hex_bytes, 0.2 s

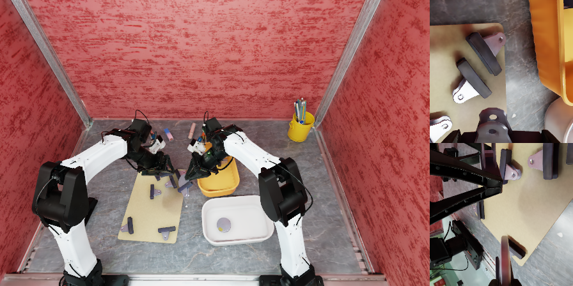R -86 736 449, -69 68 -24, 65 73 21, 6. L -184 778 496, 49 87 6, 87 -48 -11, 58. Camera 888, 0 77 63, 100 0 0

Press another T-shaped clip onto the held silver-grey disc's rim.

7F17EC8188177EB7DDFFF7D18BC82B6F7804573CED
